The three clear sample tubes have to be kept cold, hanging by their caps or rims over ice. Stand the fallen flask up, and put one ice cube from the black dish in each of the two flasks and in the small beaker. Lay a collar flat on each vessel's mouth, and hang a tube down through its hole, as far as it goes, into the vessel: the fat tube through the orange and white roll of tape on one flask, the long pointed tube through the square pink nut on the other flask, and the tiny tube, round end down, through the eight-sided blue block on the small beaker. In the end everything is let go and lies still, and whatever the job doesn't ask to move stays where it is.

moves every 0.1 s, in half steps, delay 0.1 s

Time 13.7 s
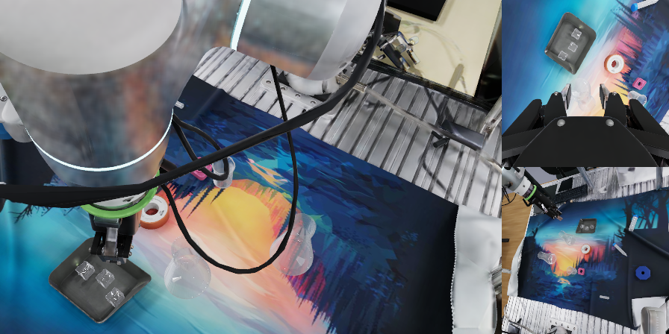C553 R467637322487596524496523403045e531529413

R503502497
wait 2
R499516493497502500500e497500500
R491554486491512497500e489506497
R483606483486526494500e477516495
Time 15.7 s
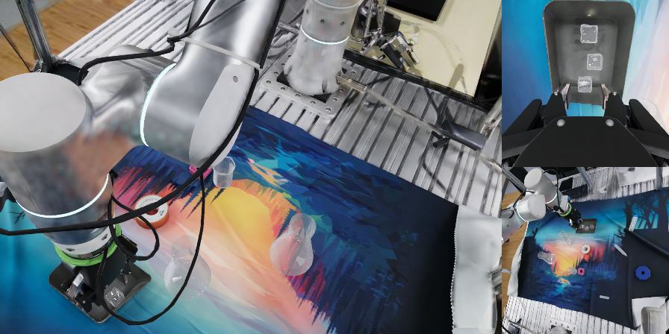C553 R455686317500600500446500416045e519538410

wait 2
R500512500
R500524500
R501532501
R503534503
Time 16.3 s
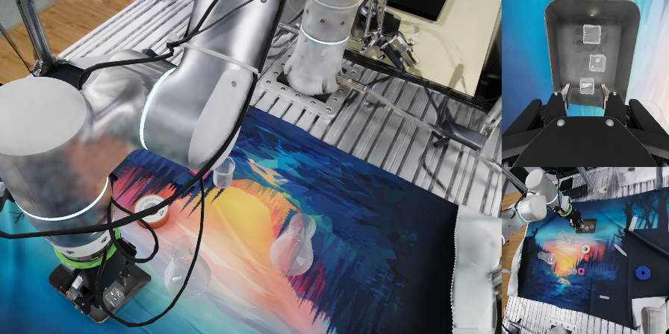C553 R455688317500600500446500416045e518539409

R503528503
R503520503
R504514501
R504506501500500500460
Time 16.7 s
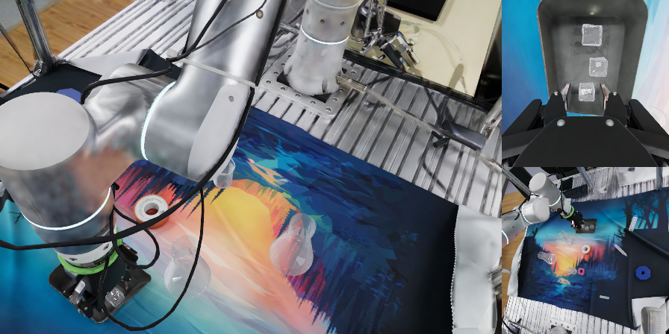C553 R455692317500600500445500416045e518541408

R504502501500500500460
R504500501500500500460
R503500500500500500474
R504500501500500500482
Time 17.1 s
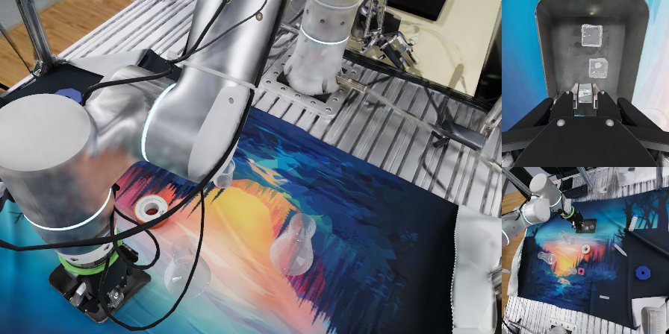C553 R455693317500600500445500416019e518541408

R503500500500500500482
R503488500500500500482
R503476500
R503466497
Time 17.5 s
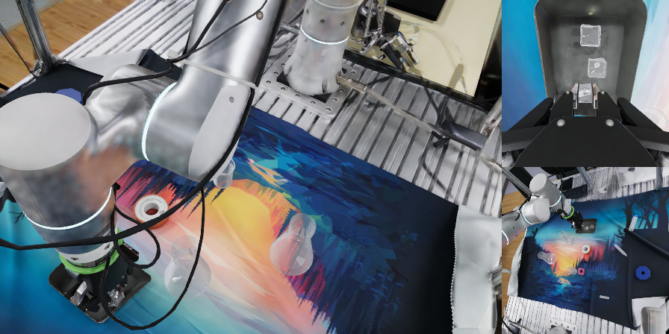C553 R455691318500600500445500416019e518540408

R501462496
R501464496
R500464494
R500468494
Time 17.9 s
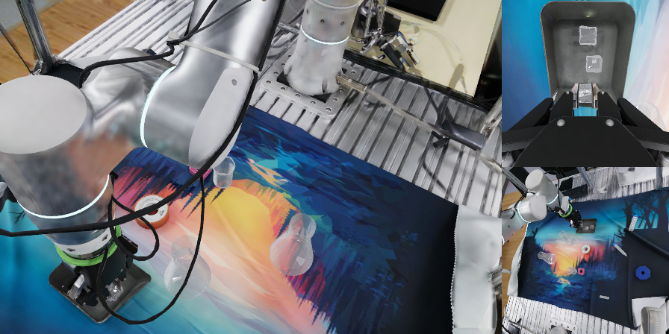C553 R455686318500600500445500416019e519538410

R500478494
R500490494
R501496496
hold
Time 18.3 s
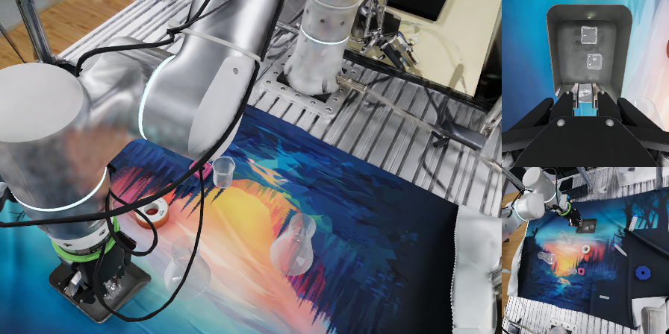C553 R455683317500600500445500416019e520535413

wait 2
R517462500e507480515
R550382509499500496490e523436554
R577312516496500496490e540402590
R562320508493500499490e538412587
R531400503e520454551
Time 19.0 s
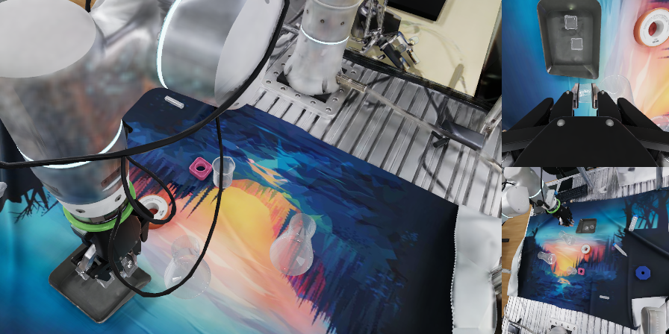C553 R465661320502600500445501417019e523527420

R510476507
R500510514
R497508509
R497504506
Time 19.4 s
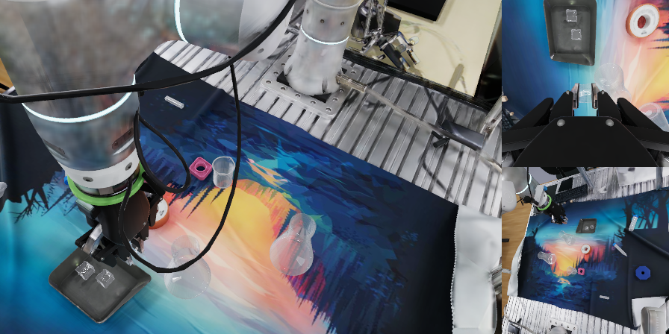C553 R468653321502600499445500416019e526521425

R499504504
hold
hold
hold
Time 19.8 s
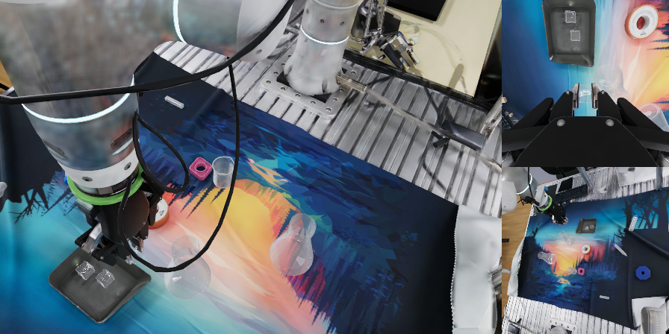C553 R467654321502600499445500416019e526521426

hold
R517500500e504496504
R564500504e516482518
R629498509500498497490e530466538
R693496518501492496490e544452558
R731500536500488497490e554446573
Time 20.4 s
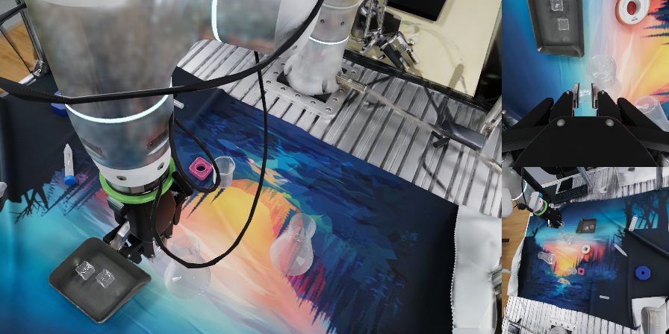C553 R485654323503600499443501418019e530516432

R742504561501486499490e557444584
R729510587504486501490e555450590
R693512594503486506490e546460584
R648512586503486506490e537470573
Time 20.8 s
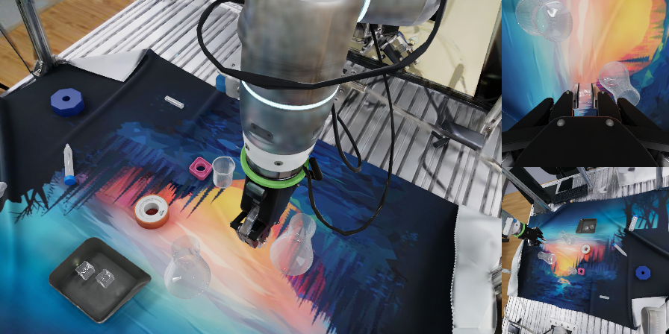C553 R526655335502600499446500416019e539508445

R594510564501488504490e525482549
R541504532500492503490e513492524
R511500511
hold
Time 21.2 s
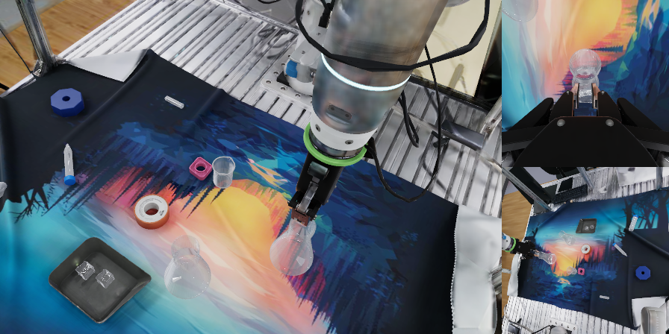C553 R537657343500600500451500413019e543505453

R501496496
R501496496
R501496496
R501496496
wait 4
R497506500
R496514501
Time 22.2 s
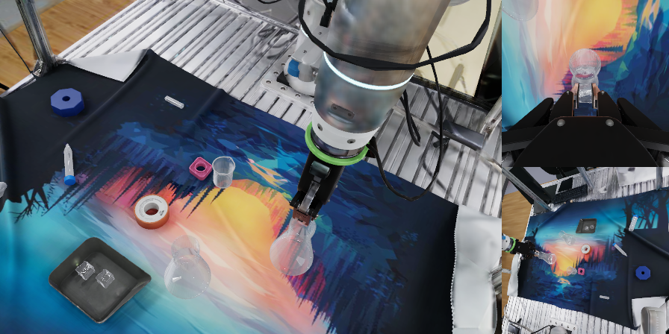C553 R538656342500600499451499413019e543505453

R496520504
R496520510
R497518509
R500518506
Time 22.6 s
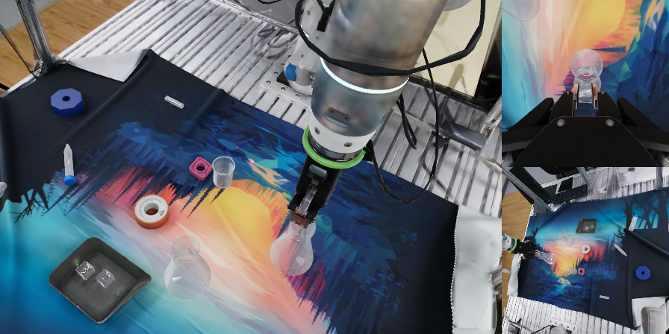C553 R537658342500600499451499413019e542505452

R500520506
R500520508
R500516508
R501514507
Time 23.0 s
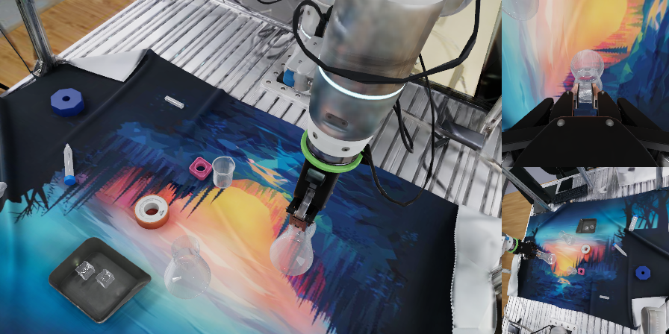C553 R537661342500600499451499413019e542506451

R501512504
R500510506503502500514
R500508506501502499512
R501506504501500499512
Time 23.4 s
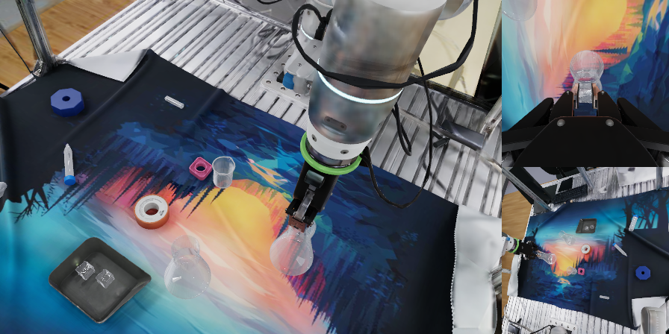C553 R537662342500600499451499413026e542506450

R500506503501500499505
R500500506503502500513
R499492504500500500514
R500480497500500500513
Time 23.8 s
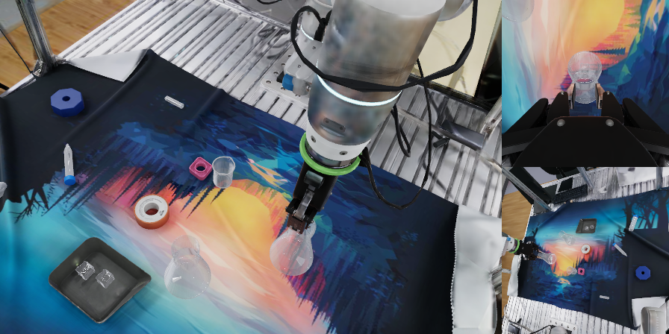C553 R537662343500600500451500413044e542506450

R500474497
R503482494
R503490494
hold
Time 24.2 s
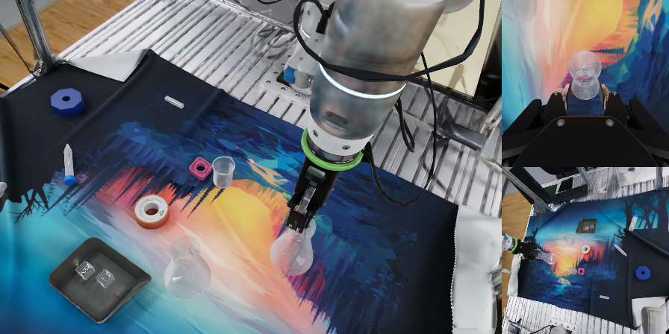C553 R537659343500600501451500413045e542506451

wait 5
R482498490e496502496
R435494467500502497500e486510475
R368492438499508496500e470522448
R296492423499514496500e453536428
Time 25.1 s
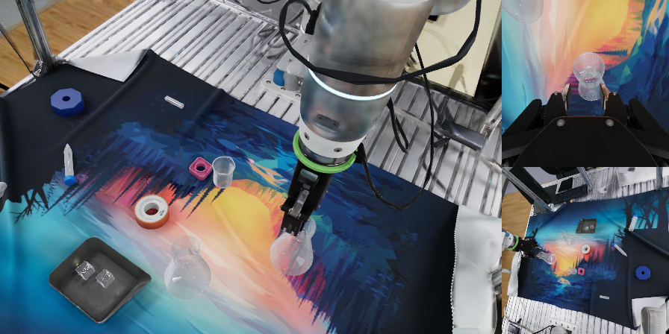C553 R528658338502600501452502412045e539508446

R246492428497516497500e441546417
R224494445497516500500e436554417
R232496467497514503500e437556427
R276496485499510504500e446550441
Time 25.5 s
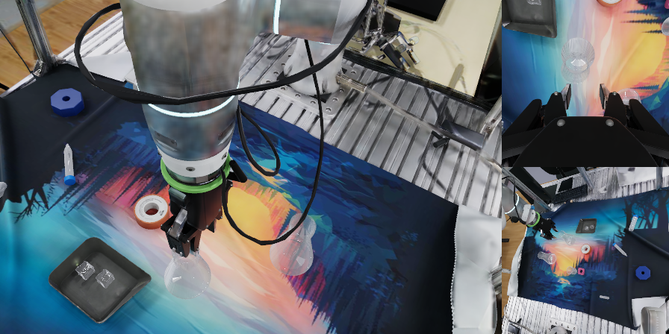C553 R481657328504600500448502415045e530515434

R350498496499508504500e463536464
R431498496e483518483
R482500496
hold
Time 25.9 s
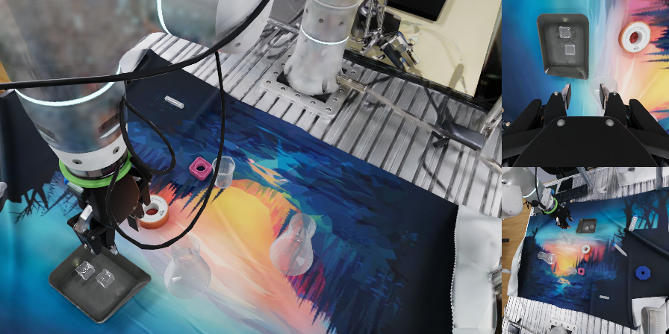C553 R463656328502600499445500416045e524520429

R500504500
R501504501
R501504501
R501504501
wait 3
R484538493e490518479
R446616484e468558438
R416686488503500503500e451596407
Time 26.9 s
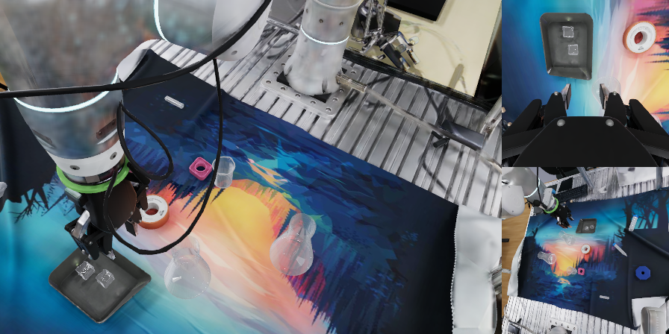C553 R459663324502600497446498416045e522525424

R424678509507502504500e457592418
R465602516507502501500e477552458
R489526500
R493490487
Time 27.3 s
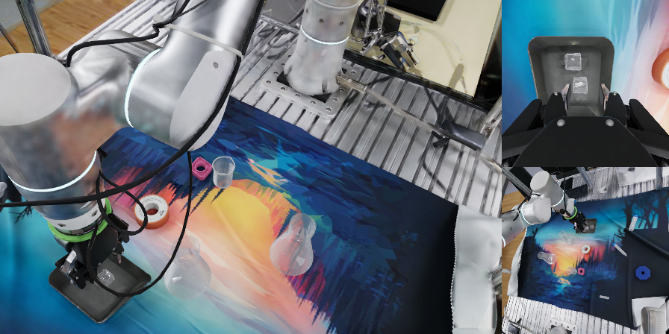C553 R450687327501600501445501416045e517536414

R496490490
R497494494
R497494494
R499496496
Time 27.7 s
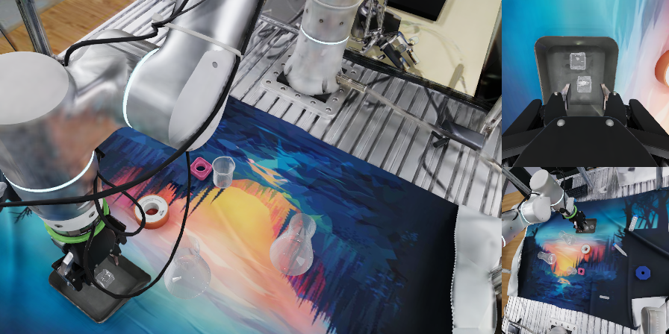C553 R450686326500600501446501416045e517536413

hold
hold
hold
R499512501
R499524501
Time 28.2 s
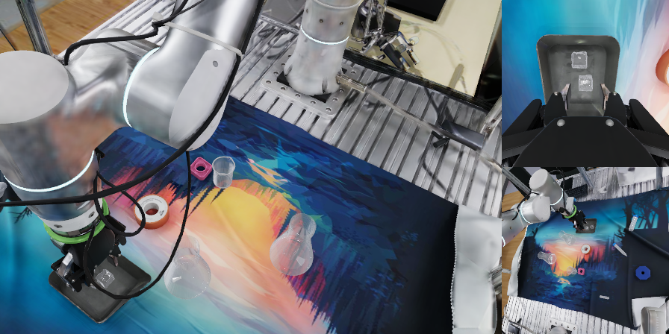C553 R449686325500600500446500416045e516536413

R501534504
R504538510
R503534511
R503526508
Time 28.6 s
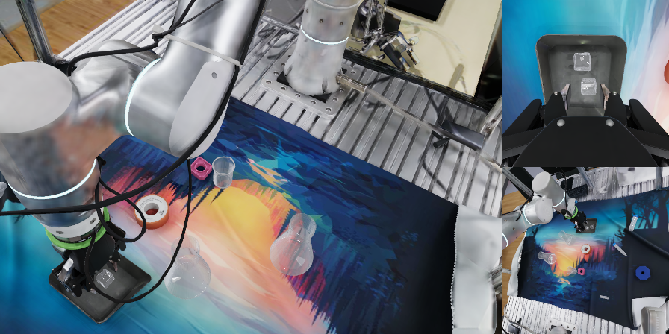C553 R449690325500600500446500416045e516538412

R501520507
R501512507500500500460
R501506507500500500460
R503506508501500499460
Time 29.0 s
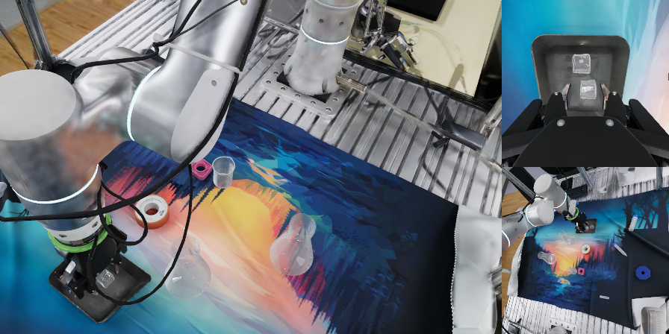C553 R449692325500600499446499416027e516539412

R501504504501500499474
R500502503500500500482
R499504504500500500482
R500492506501500499482
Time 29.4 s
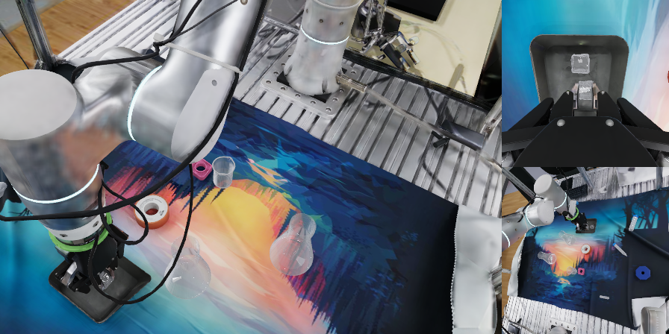C553 R449692325500600499446499416019e516538412

R501478504
R499468499
R497462494
R497462494
